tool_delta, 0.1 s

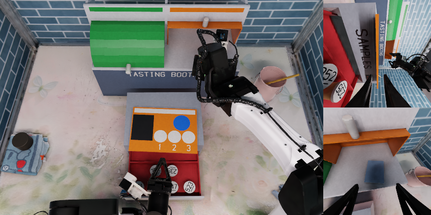R 157 629 481, 13 53 84, 99 0 -15, 80. L -3 739 189, 10 0 99, 0 -100 0, 25. Camera 867, -1 89 45, 100 1 0

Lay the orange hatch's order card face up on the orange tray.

R508497505493503504501 L500500500500500500501
